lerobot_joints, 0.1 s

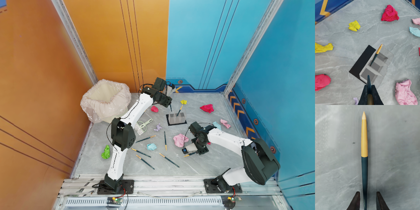R joints 29 85 46 -51 0 -80, 196 -193 23, 0 0 -100, 95 33 0, 24. L joints -30 124 127 -55 18 8, 454 -20 212, 35 -55 -76, -73 -66 15, 7. Camera -121 64 867, 65 0 -76, -1 -100 -1
{"right_j1.pos": 29.2, "right_j2.pos": 85.2, "right_j3.pos": 46.3, "right_j4.pos": -51.3, "right_j5.pos": -0.1, "right_j6.pos": -79.5, "right_grip.pos": 26, "left_j1.pos": -30.4, "left_j2.pos": 124.2, "left_j3.pos": 126.6, "left_j4.pos": -54.6, "left_j5.pos": 17.8, "left_j6.pos": 8.4, "left_grip.pos": 7}

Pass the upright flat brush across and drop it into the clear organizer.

{"right_j1.pos": 29.4, "right_j2.pos": 86.3, "right_j3.pos": 44.4, "right_j4.pos": -48.6, "right_j5.pos": -0.1, "right_j6.pos": -79.3, "right_grip.pos": 26, "left_j1.pos": -31.2, "left_j2.pos": 127.7, "left_j3.pos": 128.2, "left_j4.pos": -55.4, "left_j5.pos": 15.8, "left_j6.pos": 8.9, "left_grip.pos": 0}
